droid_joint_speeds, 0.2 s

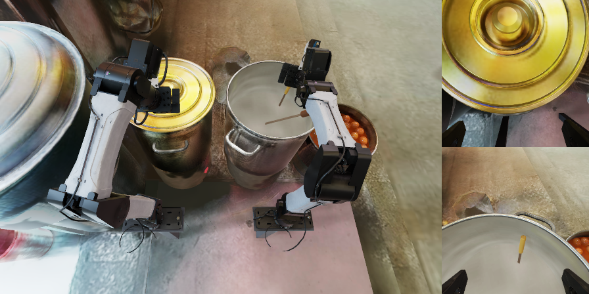R joints -5 86 73 -20 4 7, 454 -280 453, 82 -13 -55, -21 -97 -8, 94. L joints -15 77 97 -84 -7 -15, 273 178 505, 46 0 -89, 2 -100 1, 95. Camera -145 11 1050, 46 -2 -89, -1 -100 2

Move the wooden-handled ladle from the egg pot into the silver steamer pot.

[0.00, 0.00, -0.01, 0.00, 0.00, 0.00, 0.00, 0.00, 0.00, 0.00, 0.00, 0.00, 0.00, 0.00]
